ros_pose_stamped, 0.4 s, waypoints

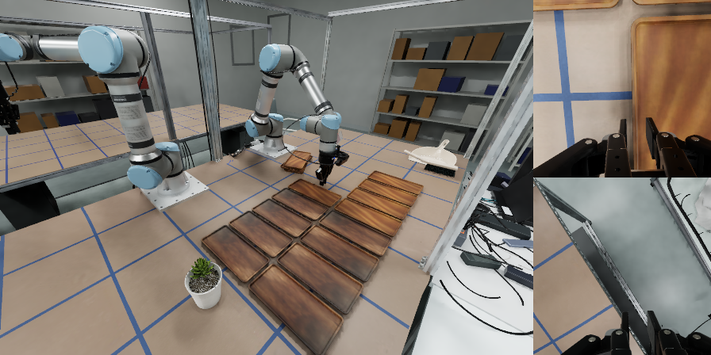R -286 -799 349, 0 -1 -100, -86 50 -1, 22. L 526 157 45, 0 0 -100, 1 -100 0, 22. Camera 958 -691 592, -61 62 -50, 72 70 0
right_pose: {position: {x: -0.2859, y: -0.7986, z: 0.3493}, orientation: {x: 0.498, y: -0.867, z: 0.007, w: 0.002}}
right_gripper: {position: 0.0219}
left_pose: {position: {x: 0.5258, y: 0.1568, z: 0.0447}, orientation: {x: -1.000, y: -0.004, z: -0.001, w: 0.000}}
left_gripper: {position: 0.0220}

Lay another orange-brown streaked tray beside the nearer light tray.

right_pose: {position: {x: -0.2862, y: -0.7984, z: 0.3493}, orientation: {x: 0.497, y: -0.868, z: 0.007, w: 0.002}}
right_gripper: {position: 0.0223}
left_pose: {position: {x: 0.4497, y: 0.2360, z: 0.0922}, orientation: {x: -0.976, y: 0.216, z: 0.007, w: 0.001}}
left_gripper: {position: 0.0222}
